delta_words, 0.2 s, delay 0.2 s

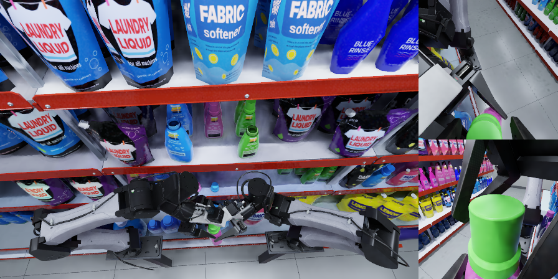R -8 728 140, -84 7 -53, -53 0 85, 50. L -5 671 142, 72 64 -25, -31 -2 -95, 53. Camera 969, -2 84 54, 100 3 0

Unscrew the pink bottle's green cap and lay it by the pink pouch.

R right 0 close 42 L right 1 away 1 tipaway 0 close 4
